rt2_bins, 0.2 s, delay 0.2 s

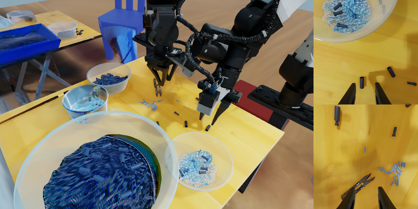R 226 12 64, 0 13 -99, 98 18 3, 34. L 247 198 44, 42 5 -91, 26 -96 6, 29. Camera 604 390 413, -51 -57 -65, -74 67 1

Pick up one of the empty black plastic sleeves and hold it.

0 128 128 128 128 128 128 163 126 128 123 131 131 128 195
